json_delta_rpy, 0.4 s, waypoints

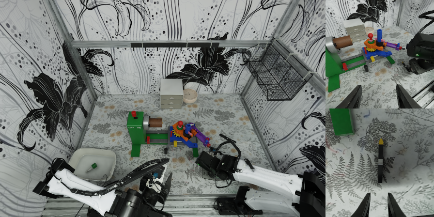R 138 -182 53, 27 -4 -96, -16 -99 0, 28. L 75 56 260, 82 -44 -36, -47 -88 0, 50. Camera -125 60 884, 64 -1 -77, -1 -100 0

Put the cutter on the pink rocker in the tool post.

{"right": {"position": {"x": 5.4, "y": -1.9, "z": -19.7}, "rotation": {"roll": -0.4, "pitch": -0.4, "yaw": -0.1}, "grip": 0.28}, "left": {"grip": 0.52}}
